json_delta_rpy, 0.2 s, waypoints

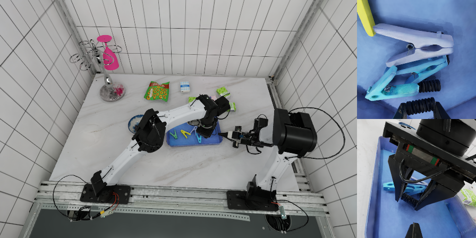R 285 -193 52, 26 95 -18, 88 -15 46, 0. L 298 -130 32, 6 -12 -99, 87 -47 11, 29. Camera -176 -15 833, 57 3 -82, 5 -100 -1

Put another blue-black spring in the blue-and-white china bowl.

{"right": {"position": {"x": -0.2, "y": -1.7, "z": -10.5}, "rotation": {"roll": -2.5, "pitch": 1.6, "yaw": -1.0}}, "left": {"position": {"x": 0.7, "y": 0.2, "z": 12.2}, "rotation": {"roll": -0.6, "pitch": -0.6, "yaw": -0.1}, "grip": 0.29}}
